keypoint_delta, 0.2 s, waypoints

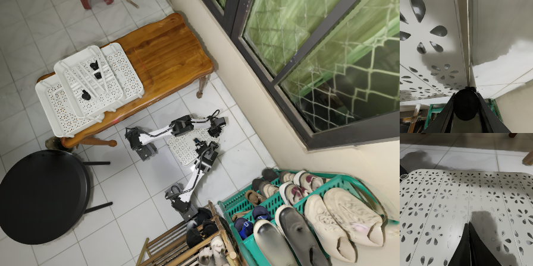R -39 1330 182, -57 58 59, 73 3 68, 0. L 134 1321 243, 29 92 -28, 82 -9 56, 34. Camera 1402, 0 98 19, 100 0 0

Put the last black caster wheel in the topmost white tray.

R494516488509518492510519491 L509468502481499481536494519
